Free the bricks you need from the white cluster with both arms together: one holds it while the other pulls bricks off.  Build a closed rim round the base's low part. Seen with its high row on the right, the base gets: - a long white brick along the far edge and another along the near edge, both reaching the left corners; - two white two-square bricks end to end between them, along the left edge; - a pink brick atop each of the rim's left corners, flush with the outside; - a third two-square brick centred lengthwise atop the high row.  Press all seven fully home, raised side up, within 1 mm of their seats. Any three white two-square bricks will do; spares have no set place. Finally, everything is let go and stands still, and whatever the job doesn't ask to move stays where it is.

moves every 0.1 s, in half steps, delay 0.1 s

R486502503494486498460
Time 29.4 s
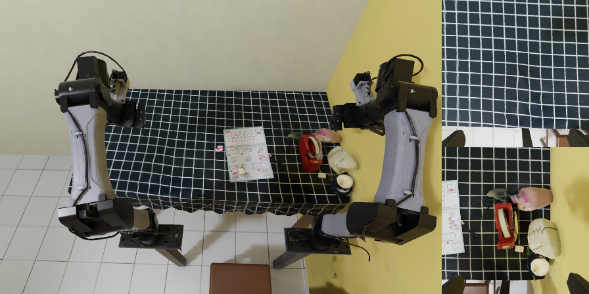C558 R592645359501589546600499499092 L429645362501589546600501496092

R472502506486472493460
R451506513480460491460
R435504512479454489465
R427508508479454487476
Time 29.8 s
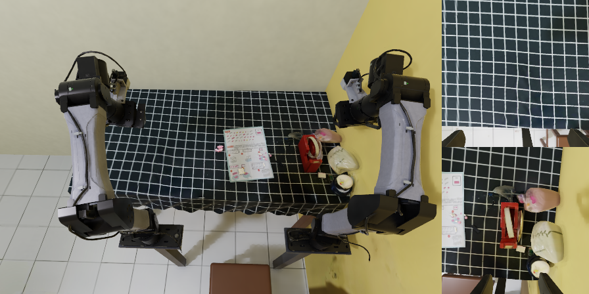C558 R587647362497591540599498511033 L429645362501589546600501496092

R426512504477454487493
R426520506477456487500
R426526506475458487500
R452518499481470489500
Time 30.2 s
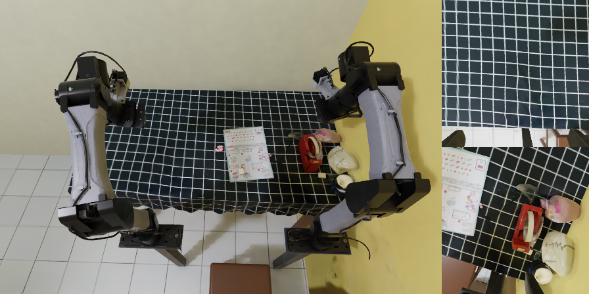C558 R574650366493595530593495536018 L429645362501589546600501496092

R454522499483472489500
R450524499483470489500
R452522499484472491500
R446534503482470491500
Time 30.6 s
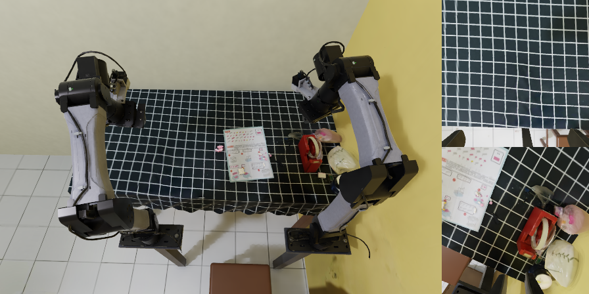C558 R565654368494597521586494550018 L429645362501589546600501496092

R448540505482470491500
R446538507484470491500
R446548507486470491500
R449552509488470491500
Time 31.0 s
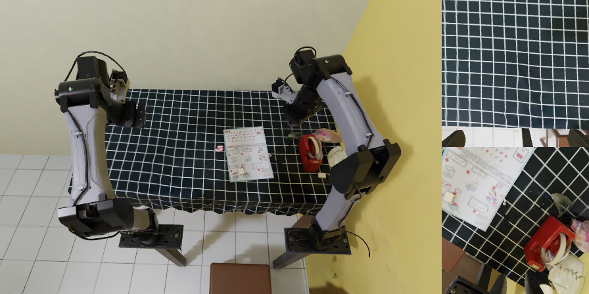C558 R555662370495599512578497563018 L429645362501589546600501496092

R453556509488472491500
R455572511486472491500
R457584512486474491500
R461584510488476493500
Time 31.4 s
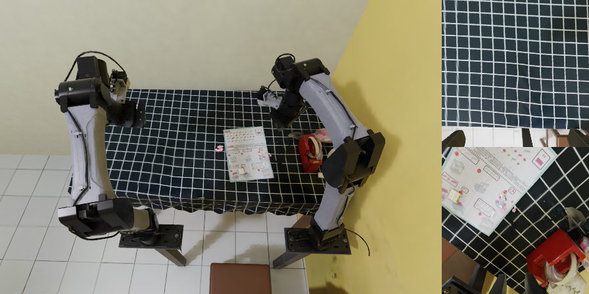C558 R548670371497600506569498573018 L429645362501589546600501496092

R465584510490478493500
R467588510492480494500
R471586508492482496500
R476592507494486496500
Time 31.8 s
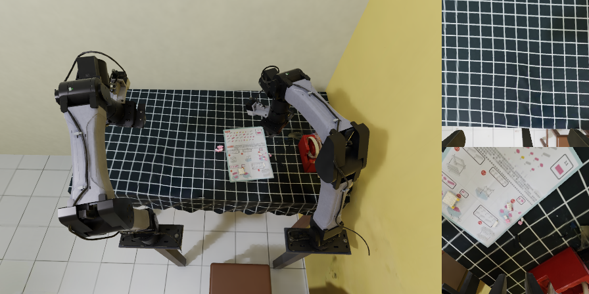C558 R542683373499600500561501579018 L429645362501589546600501496092

R480590507496490498500
R482586505498492498500
R484564505498492498500
R488556505500494498500
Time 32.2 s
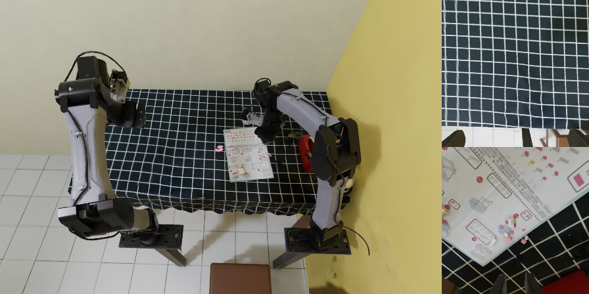C558 R540696373499600499559501581018 L429645362501589546600501496092

R490550501
R494550496498494498500
R494546494496496498500
R494542496496496498500
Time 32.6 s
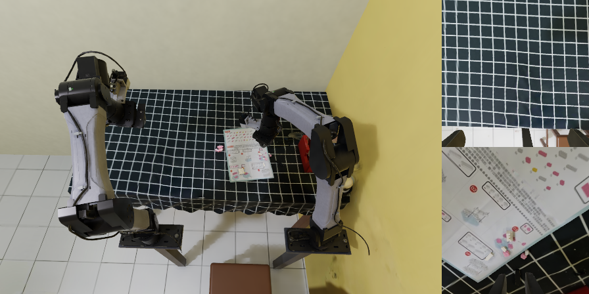C558 R539702374499600500558500581018 L429645362501589546600501496092

R496538494494496496500
R496536492494496496500
R497534490494496496500
R499534488494496496500
